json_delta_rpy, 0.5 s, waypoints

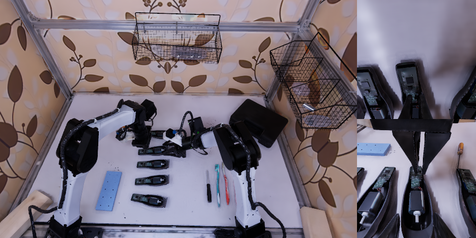R 363 -6 30, -2 91 -42, 100 2 -2, 41. L 367 83 44, -2 -9 -100, 100 -9 -1, 5. Camera -146 -72 862, 64 1 -77, 1 -100 0

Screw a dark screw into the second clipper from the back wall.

{"right": {"position": {"x": -0.3, "y": 0.0, "z": 0.0}, "rotation": {"roll": -0.1, "pitch": 0.0, "yaw": 0.0}, "grip": 0.39}, "left": {"position": {"x": 1.8, "y": -6.2, "z": 3.0}, "rotation": {"roll": -1.5, "pitch": -1.1, "yaw": -0.5}, "grip": 0.00}}
